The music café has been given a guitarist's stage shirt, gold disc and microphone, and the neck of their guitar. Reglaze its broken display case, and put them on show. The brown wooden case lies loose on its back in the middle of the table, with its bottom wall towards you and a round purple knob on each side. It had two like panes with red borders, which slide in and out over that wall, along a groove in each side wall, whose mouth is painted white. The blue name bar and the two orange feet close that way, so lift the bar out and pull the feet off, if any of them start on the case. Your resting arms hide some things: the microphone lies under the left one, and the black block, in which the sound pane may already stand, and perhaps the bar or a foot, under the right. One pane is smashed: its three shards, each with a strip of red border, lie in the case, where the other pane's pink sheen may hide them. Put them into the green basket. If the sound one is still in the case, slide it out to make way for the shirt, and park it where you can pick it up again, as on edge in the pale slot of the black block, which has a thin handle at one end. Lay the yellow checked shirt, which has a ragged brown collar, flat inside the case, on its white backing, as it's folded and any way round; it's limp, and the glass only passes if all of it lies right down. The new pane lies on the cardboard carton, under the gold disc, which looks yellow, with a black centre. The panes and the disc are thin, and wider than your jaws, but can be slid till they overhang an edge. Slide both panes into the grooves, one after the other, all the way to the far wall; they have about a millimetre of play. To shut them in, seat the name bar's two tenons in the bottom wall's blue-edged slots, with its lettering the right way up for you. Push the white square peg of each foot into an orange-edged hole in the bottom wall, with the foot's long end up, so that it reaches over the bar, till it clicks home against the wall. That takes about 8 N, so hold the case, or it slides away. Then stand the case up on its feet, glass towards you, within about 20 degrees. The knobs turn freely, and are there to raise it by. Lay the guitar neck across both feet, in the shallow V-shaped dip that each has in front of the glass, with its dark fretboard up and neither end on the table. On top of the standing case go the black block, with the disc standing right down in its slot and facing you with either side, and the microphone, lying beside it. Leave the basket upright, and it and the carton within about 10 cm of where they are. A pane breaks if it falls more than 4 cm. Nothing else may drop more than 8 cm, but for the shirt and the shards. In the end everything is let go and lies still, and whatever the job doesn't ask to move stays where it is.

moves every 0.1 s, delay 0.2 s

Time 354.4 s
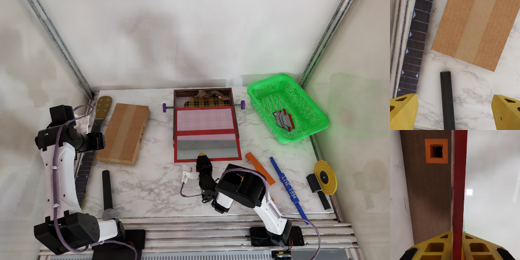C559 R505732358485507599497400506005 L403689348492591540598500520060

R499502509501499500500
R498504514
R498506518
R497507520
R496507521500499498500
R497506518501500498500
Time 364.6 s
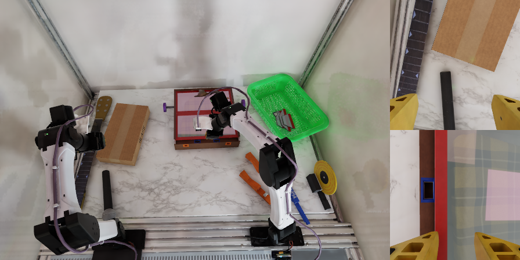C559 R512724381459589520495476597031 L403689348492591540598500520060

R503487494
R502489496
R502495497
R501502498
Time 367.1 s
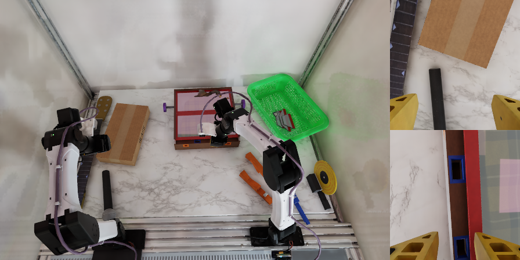C559 R518728372464592514503486599031 L409695347499593538598493520060

R523477491505517505500 L546511510509500481500
R526481488503518504500 L550511510508500479500
R526483487503518504500 L550510510509500478500
R524484486503518504500 L549507511509499479500
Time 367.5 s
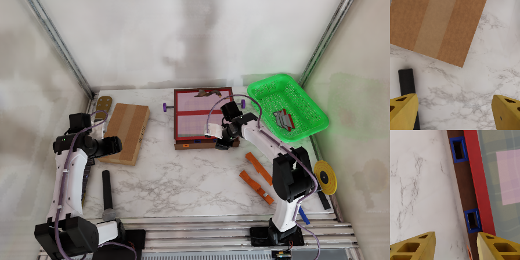C559 R526725367465591519520487597036 L421701348513590541595477519060

R524485484502518504500 L550505510509499478500
R524487483502518505500 L551503511510499477500
R523488484503518504500 L549502511509499478500
R524490482503518504506 L549499511510500477500
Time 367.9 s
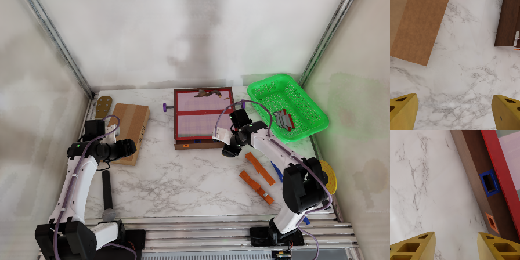C559 R534725359467592521536492593036 L435707349529585545590460519060

R524491481503519504506 L551496512510500476500
R522492484503517504500 L546494511510500477500
R522494482503518504500 L546490511511500477500
R522496481503519504500 L546487511511500476500
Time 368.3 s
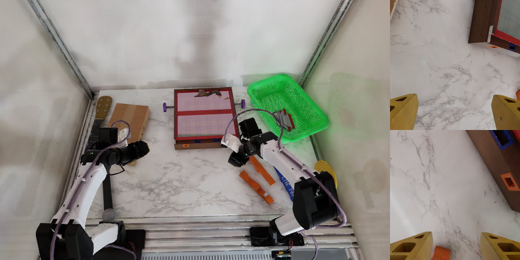C559 R542727349470593522552497585041 L448711350543576548580443518060

R520496482503517504500 L542485510511500478500
R520497482504516504505 L541481509511501477500
R521500481504516504505 L540478509512501476500
R520502480504514503500 L537478507511501477500
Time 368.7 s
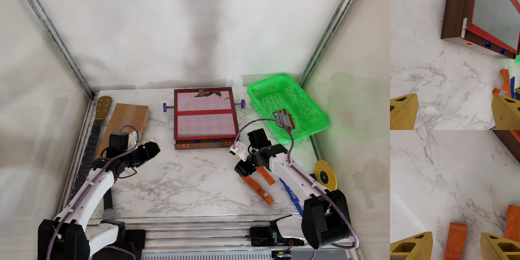C559 R548729341472593523564500576042 L458712351554567551570431516060

R512497491505510502500 L539474505511502474495
R505492502506506501500 L540471504512502472495
R501491508505503501500 L541468500511503469500
R501492508505502501500 L539467497511504468500
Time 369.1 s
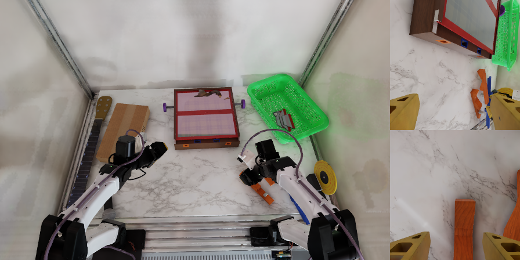C559 R553731333473593526573503568046 L468711352565553555556418513057

R501492508506501501500 L528470499509503475500
R501492508506501501500 L523471496508503476500
R501492507505501501500 L520470494507504477500
R500494505504500500500 L519475490507505478500
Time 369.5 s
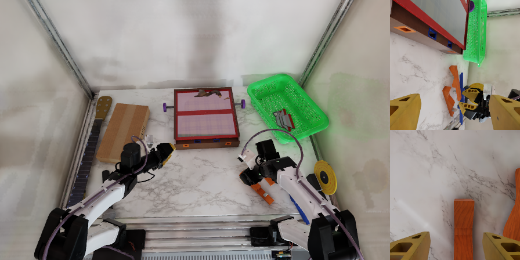C559 R553731334473592527575502566046 L478707351576531558532406509056

R500496503 L515479492506505484500
R500498502 L512479491506505486500
R500498502 L510479491506505487500
R499498501 L509484488504505488500
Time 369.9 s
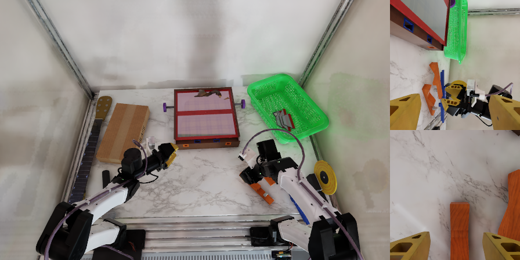C559 R554730335473592530575501566046 L481703349580518557518402507056

L509487487503506488500
L509487487503506488500
L509486487504506488500
L508487488504505491500
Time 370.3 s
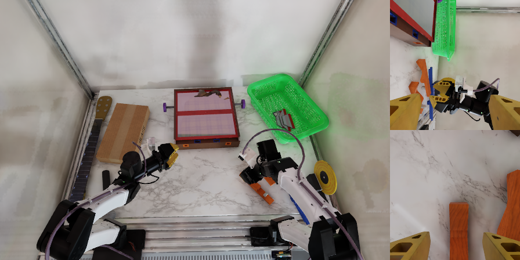C559 R554730335473592530575500566046 L482701347582510556508401506056

L506487490505504493500
L504489493505504495500
L504492493504503497500
L504494494503503498500
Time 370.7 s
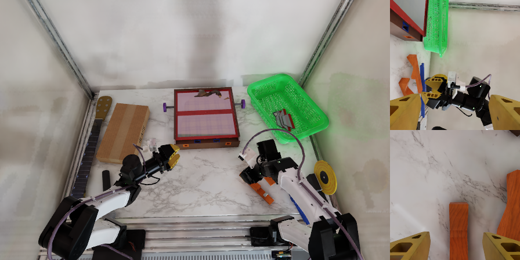C559 R554730335473592530575500566046 L483699346584505554502400505056

L503495494503503498500
L502496495503503498500
L502497496502502499500
L502498498
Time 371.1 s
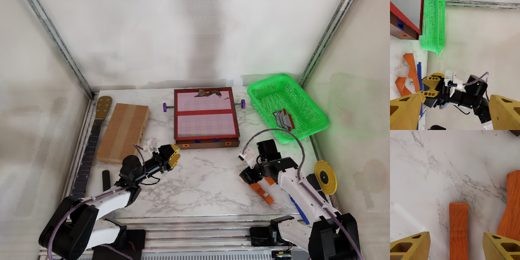C559 R554730335473592530575500566046 L484699345585503553501400504056

hold
hold
hold
hold
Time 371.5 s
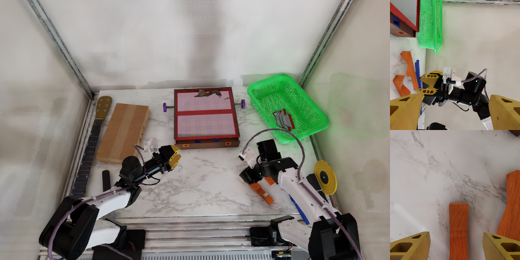C559 R554729335473591530575500566046 L484698344585502552500400503056

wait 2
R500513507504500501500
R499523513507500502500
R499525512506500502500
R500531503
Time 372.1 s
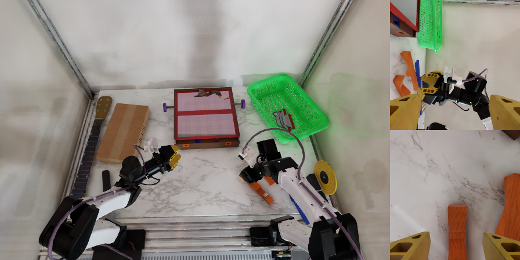C559 R553729337473590533575499566046 L484698344585502552500400503056

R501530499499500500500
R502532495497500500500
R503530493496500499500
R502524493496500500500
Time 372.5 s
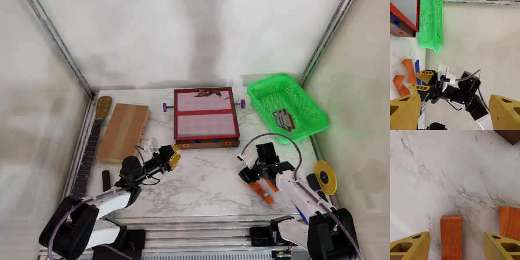C559 R553735339472589537575497566046 L484698344585502552500400503056

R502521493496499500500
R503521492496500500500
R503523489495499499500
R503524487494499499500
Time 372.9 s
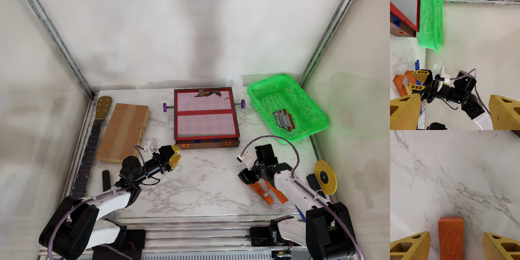C559 R553739339472589536576497565046 L484698344585502552500400503056

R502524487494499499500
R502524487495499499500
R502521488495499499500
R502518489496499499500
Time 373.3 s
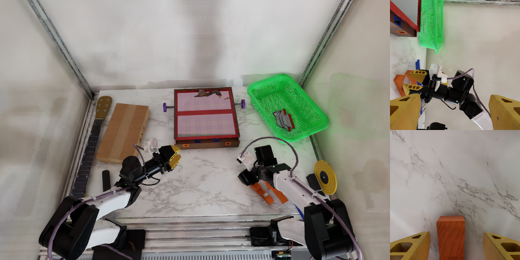C559 R554742338473590534576498565046 L484698344585502552501400503056

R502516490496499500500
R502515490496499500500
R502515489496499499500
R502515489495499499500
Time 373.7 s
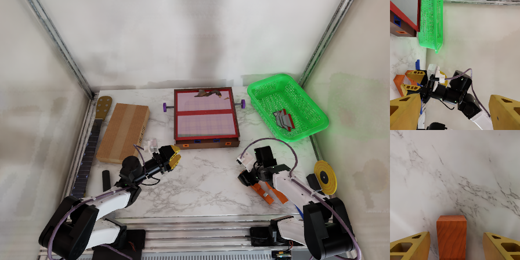C559 R554743338473590535576498565046 L484698344585502552501400503056

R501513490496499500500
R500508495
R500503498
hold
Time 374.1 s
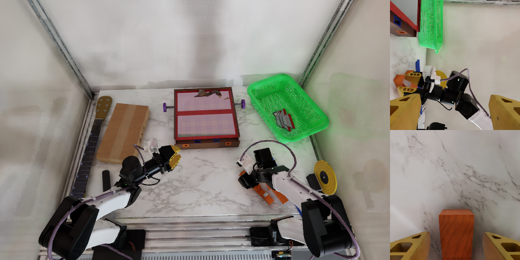C559 R554746335474591531575500566046 L484698344585502552501400503056

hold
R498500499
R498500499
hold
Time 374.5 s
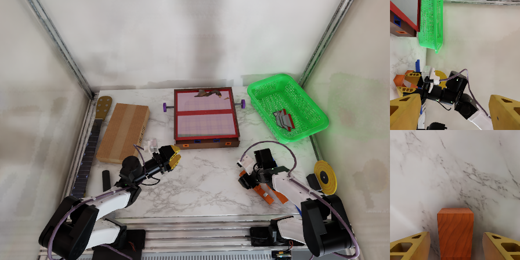C559 R555746336473591531575499566046 L484698344585502552501400503056

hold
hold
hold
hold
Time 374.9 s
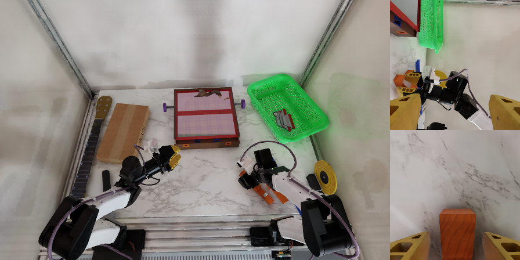C559 R554746335473591531575500566046 L484698344585502552501400503056

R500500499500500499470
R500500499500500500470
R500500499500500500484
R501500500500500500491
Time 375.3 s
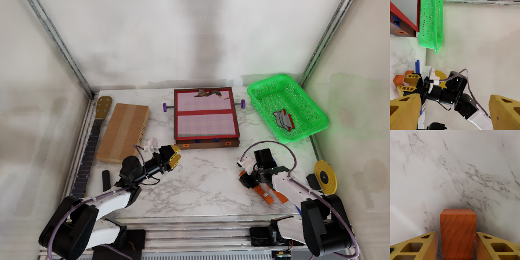C559 R554746335472591531575500566026 L484698344585502552501400503056

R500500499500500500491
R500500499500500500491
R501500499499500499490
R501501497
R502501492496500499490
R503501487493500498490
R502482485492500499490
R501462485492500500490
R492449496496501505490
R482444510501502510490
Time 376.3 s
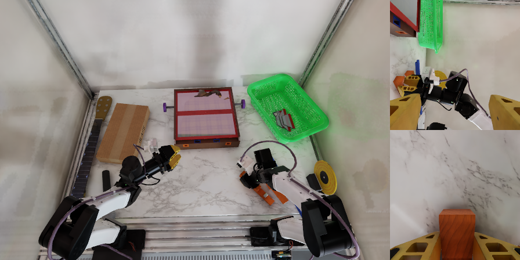C559 R555744333473593526575503566026 L484698344585502552501400503056

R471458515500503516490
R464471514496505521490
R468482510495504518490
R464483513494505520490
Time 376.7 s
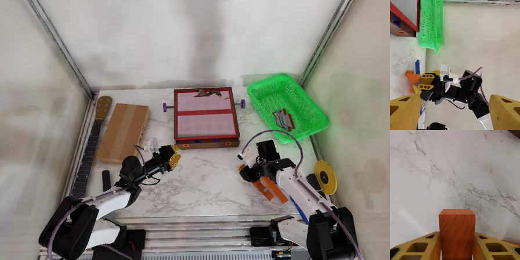C559 R550732337465589530576507565026 L484698344585502552501400503056

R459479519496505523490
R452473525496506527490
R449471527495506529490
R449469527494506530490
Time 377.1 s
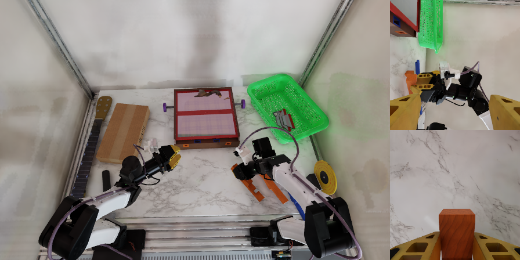C559 R540731338450584523575530559026 L484698344585502552501400503056

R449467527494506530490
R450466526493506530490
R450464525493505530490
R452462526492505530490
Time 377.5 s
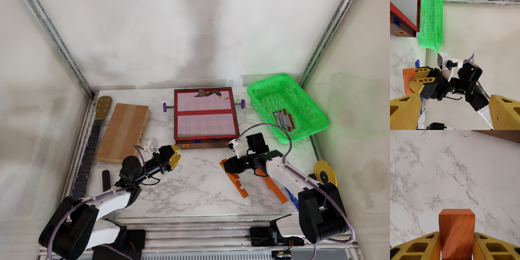C559 R529729342435573519571550550026 L484698344585502552501400503056

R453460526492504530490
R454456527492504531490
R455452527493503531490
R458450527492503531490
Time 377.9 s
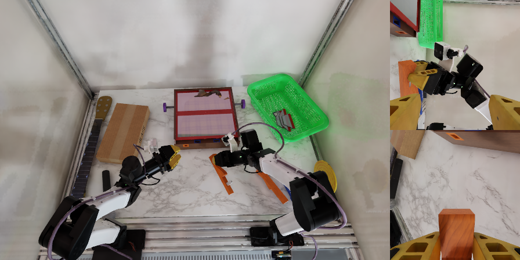C559 R518725347420558516559571537026 L484698344585502552501400503056

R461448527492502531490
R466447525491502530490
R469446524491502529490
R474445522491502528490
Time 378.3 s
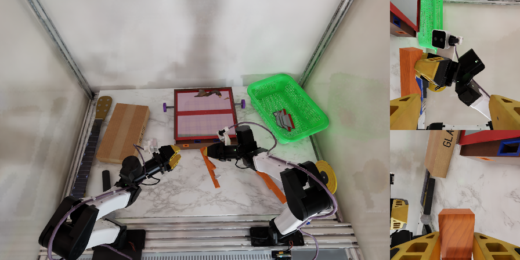C559 R507718353408536515538590521026 L484698344585502552501400503056

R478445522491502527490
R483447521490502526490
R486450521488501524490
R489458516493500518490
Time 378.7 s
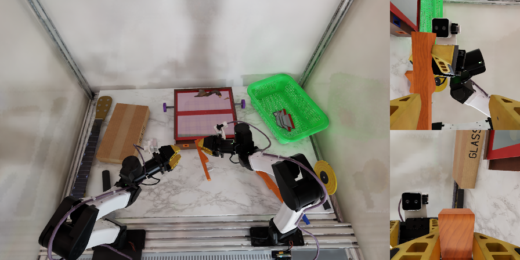C559 R502711358403520516521598506026 L484698344585502552501400503056

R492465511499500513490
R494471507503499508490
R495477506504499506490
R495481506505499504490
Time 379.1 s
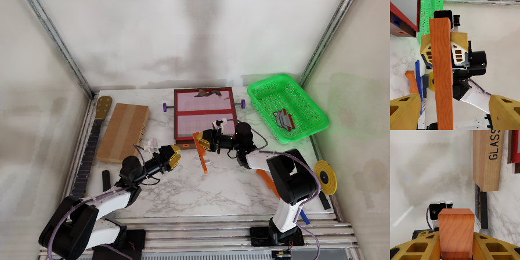C559 R500704361402507517506600494026 L484698344585502552501400503056

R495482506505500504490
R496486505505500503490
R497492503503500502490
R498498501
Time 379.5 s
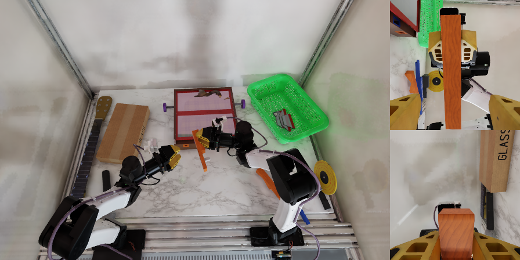C559 R500701362401504516503600496026 L484698344585502552501400503056

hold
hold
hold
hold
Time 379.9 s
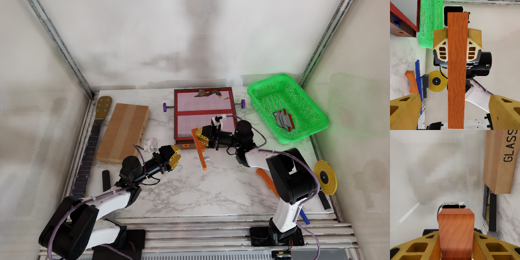C559 R499699363401502516502600498026 L484698344585502552501400503056

hold
L512498507501498500500
L523496514501496499500
L520498514501495500500
L519504516499494500494
L516505515499495500494
L520504515499496500500
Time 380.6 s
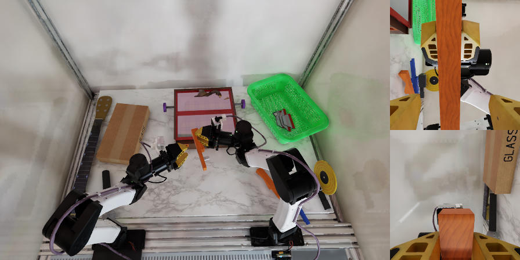C559 R499699363401502516502600498026 L492696346586501551500400502053

L514503512500497500500
L510503511500497500500
L509504509500497500500
L510505508
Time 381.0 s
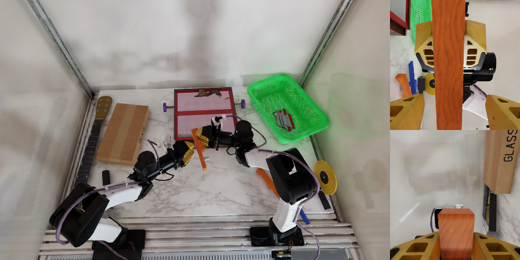C559 R499699363401502516502600498026 L498696348586501551501400502050

L510506507
L508506508499498500500
L507505508
L507505507500499500500
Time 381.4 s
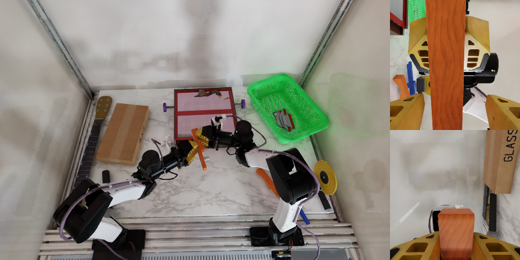C559 R499699363401502516502600498026 L501696348586502551501400502050

L507506505
L504508505499499500491
L502507505499498500491
L500505506499498500495
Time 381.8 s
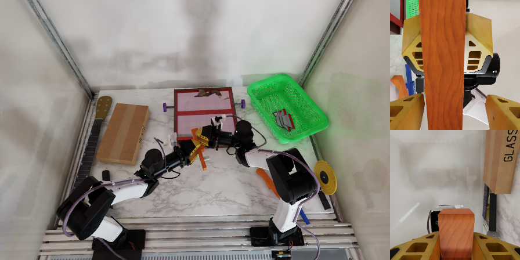C559 R499699363401502516502600498026 L504696349587502550501400502046

L500504505
L500505505
L500505505
L500505505500498500474
L499503503500498500474
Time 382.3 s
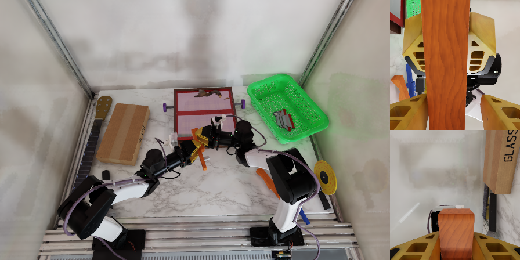C559 R499699363401502516502600498026 L504697349586502550501400503041

L499500502500499499486
L499498501501499499489
L499498501501499499489
L499498501501499499489
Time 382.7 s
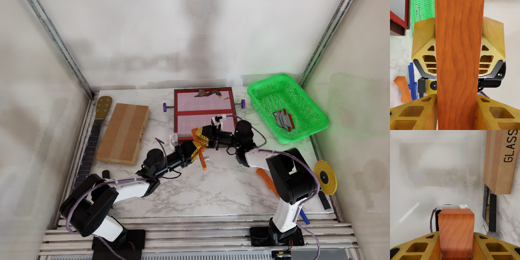C559 R499699363401502516502600498026 L504698350586503551502400503026

hold
hold
L499498501
L499498501
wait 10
R499501500500500500521
R499501500500500500521
R500501500500500500514
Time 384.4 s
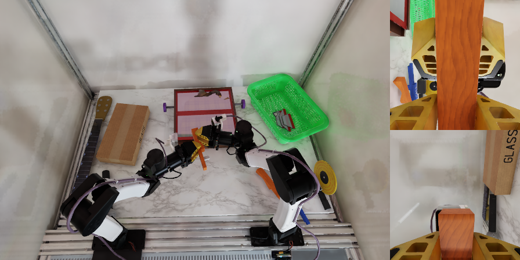C559 R499699363401502516502600498031 L504697350586502552501400503026

R502501502 L502507496497503502490
R502501502 L502507496497503502490
R502501502 L502507496497503502490
R502501502 L502506496498503502490
R502501501 L502506496498503502490
R501501500 L502506497498502502490
R500501498500499500500 L502506496498502502490
R507501498500498500500 L501506497498502502490
R514501499499497500500 L501505498
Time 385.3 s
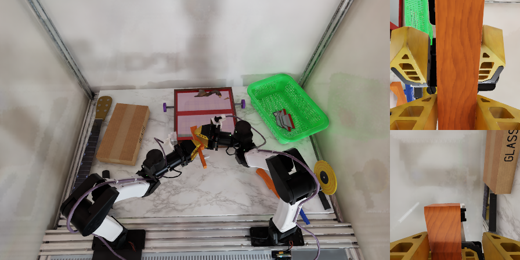C559 R498699362401502516502600498045 L504696351585500553499400501026

R527503503499497499500 L500503498
R538505507
R531505504
R527512500501501495500 L500499499
